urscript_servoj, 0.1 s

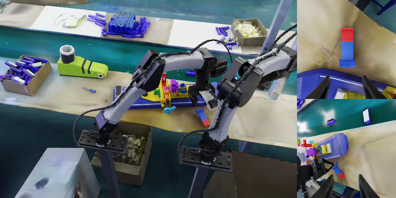R joints -42 94 84 -80 -37 -35, 283 -344 189, 41 43 -80, -1 -88 -48, 46. L joints -56 135 123 -78 8 91, 238 -173 69, -12 -8 -99, -54 84 0, 59. Camera -579 -89 970, 66 12 -74, 19 -98 0
servoj([-0.7413, 1.6366, 1.4688, -1.3878, -0.6377, -0.6185]) # right
rq_move(130) # right
servoj([-0.9765, 2.3529, 2.1457, -1.3594, 0.1384, 1.5923]) # left
rq_move(93) # left

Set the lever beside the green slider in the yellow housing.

rq_move(128) # right
servoj([-0.9780, 2.3505, 2.1366, -1.3540, 0.1384, 1.5912]) # left
rq_move(92) # left
